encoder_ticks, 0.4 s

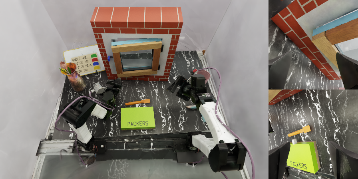R joints 3 58 46 -29 -17 36, 280 -215 180, 69 33 -64, -16 -79 -59, 79. L joints -32 100 24 71 -38 -62, 387 154 124, 99 10 -7, 11 -51 85, 89. Camera -179 -1 964, 52 3 -85, -1 -100 -4
2087,2709,2566,1715,1855,2461,79,1681,3184,2317,2856,1617,1345,89

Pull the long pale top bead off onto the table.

2240,2708,2593,1869,2030,2718,80,1585,3300,2387,2922,1530,1174,89
